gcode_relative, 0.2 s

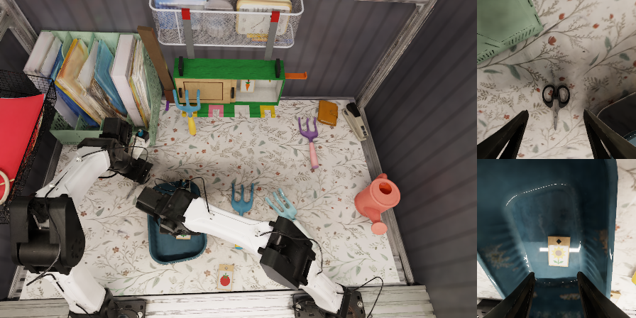R 228 112 74, 13 9 -99, -4 -99 -10, 58. L 412 271 67, 23 -6 -97, -41 -91 -4, 82. Camera 12 -1 908, 46 -7 -89, -4 -100 5

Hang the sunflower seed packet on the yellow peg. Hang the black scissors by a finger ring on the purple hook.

T1 G91 G1 X1.4 Y-0.8 Z-15.5 A-1.5 B1.0 C-0.1 S58.1
T2 G91 G1 X0.7 Y-0.6 Z-15.9 A0.3 B2.1 C-0.4 S82.9
